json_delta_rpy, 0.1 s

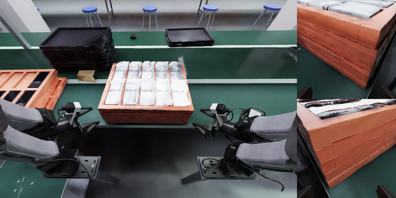R 198 -237 57, 57 78 -25, 81 -59 0, 88. L 206 264 59, 57 -78 -25, -81 -59 1, 89. Camera -84 -8 561, 61 1 -79, 1 -100 -1

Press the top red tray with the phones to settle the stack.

{"right": {"position": {"x": 0.5, "y": 1.8, "z": 3.9}, "rotation": {"roll": -0.2, "pitch": -0.3, "yaw": 0.7}}, "left": {"position": {"x": -0.1, "y": -2.1, "z": 2.6}, "rotation": {"roll": 0.2, "pitch": 0.0, "yaw": -0.3}, "grip": 0.96}}
